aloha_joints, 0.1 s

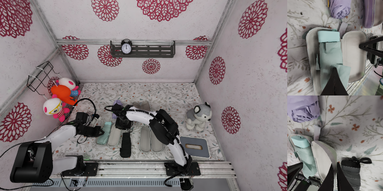R joints 54 122 93 -48 -9 60, 247 82 48, 2 28 -96, -8 -96 -28, 7. L joints 0 72 28 -30 33 1, 214 210 46, 23 -55 -81, -18 -84 52, 0. Camera -140 -68 862, 65 -1 -76, 0 -100 0
[-0.004, 1.256, 0.494, -0.527, 0.576, 0.013, 0.00, 0.937, 2.125, 1.617, -0.834, -0.162, 1.050, 0.07]

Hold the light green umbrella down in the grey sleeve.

[-0.018, 1.270, 0.472, -0.509, 0.544, 0.007, 0.00, 0.961, 2.190, 1.757, -0.980, -0.114, 1.081, 0.05]
